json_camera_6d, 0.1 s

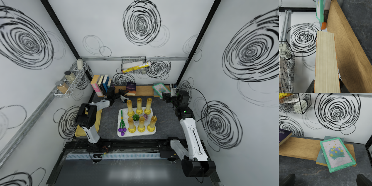R 234 -6 701, -17 -51 84, 98 -14 12, 90. L -125 -5 901, 79 -29 53, -18 73 66, 28. Camera 885, 0 -63 -78
{"right": {"position": [0.234, -0.006, 0.701], "rotation": [-0.056, -0.850, -0.523, 0.984, -0.136, 0.116], "gripper": 0.090}, "left": {"position": [-0.125, -0.005, 0.901], "rotation": [0.581, 0.619, -0.528, -0.178, 0.730, 0.660], "gripper": 0.028}}

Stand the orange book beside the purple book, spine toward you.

{"right": {"position": [0.234, -0.007, 0.700], "rotation": [-0.056, -0.850, -0.524, 0.984, -0.137, 0.116], "gripper": 0.090}, "left": {"position": [-0.125, -0.009, 0.899], "rotation": [0.587, 0.635, -0.503, -0.178, 0.707, 0.684], "gripper": 0.012}}
